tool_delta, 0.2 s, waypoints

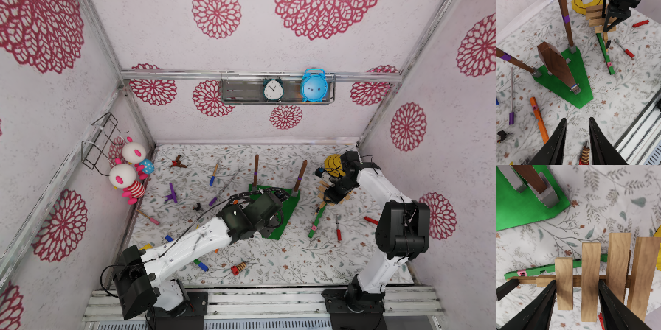R 365 820 480, -16 97 16, 68 -1 73, 57. L 82 708 328, 38 80 47, 71 6 -70, 33. Camera 909, 1 79 62, 100 -2 0

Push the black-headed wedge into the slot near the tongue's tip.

R510496489504505498460 L533578503490516508499
